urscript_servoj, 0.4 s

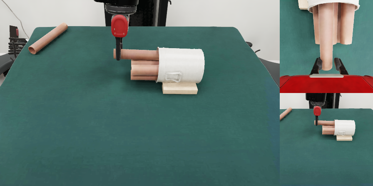R joints -21 -32 0 110 -15 0 4, 550 -39 73, 21 -2 -98, 98 -1 21, 26. Camera 1063 0 404, -73 3 -68, 0 100 3
servoj([-0.3707, -0.5619, 0.0017, 1.9152, -0.2536, 0.0038, 0.0701])
rq_move(97)

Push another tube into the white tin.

servoj([-0.3266, -0.5590, -0.0119, 1.9203, -0.2379, -0.0035, 0.0906])
rq_move(169)
